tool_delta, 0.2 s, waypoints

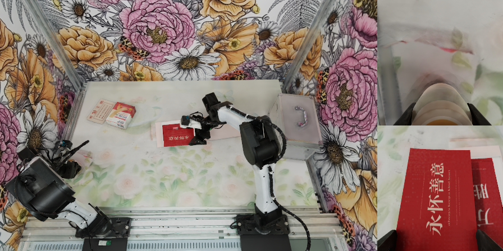R 12 905 531, -66 75 -8, -8 3 100, 89. L -499 927 383, 10 89 45, 99 -2 -16, 51. Camera 966, 0 84 54, 100 0 0

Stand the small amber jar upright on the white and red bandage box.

R511542494502506492496 L519500470501504502497
